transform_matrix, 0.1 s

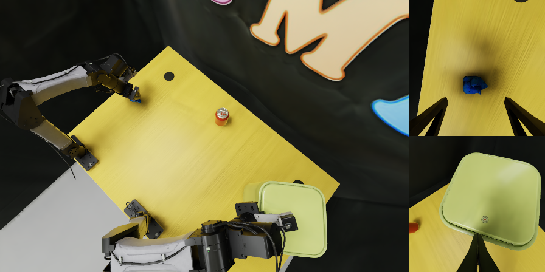R 358 -511 323, 53 -38 -76, -60 -80 -1, 0. L 380 245 76, 21 -2 -98, 31 -95 8, 92. Camera 313 -319 898, 18 17 -97, 67 -74 0
right matrix: 0.600 -0.601 0.528 0.358 -0.463 -0.799 -0.383 -0.511 0.652 -0.014 -0.758 0.323; gripper: 0.000
left matrix: 0.928 0.307 0.212 0.380 0.318 -0.948 -0.017 0.245 0.196 0.083 -0.977 0.076; gripper: 0.092

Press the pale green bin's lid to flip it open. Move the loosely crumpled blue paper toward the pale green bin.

right matrix: 0.561 -0.628 0.540 0.359 -0.457 -0.779 -0.430 -0.520 0.690 -0.005 -0.723 0.338
left matrix: 0.925 0.317 0.210 0.381 0.324 -0.946 0.002 0.247 0.199 0.066 -0.978 0.075
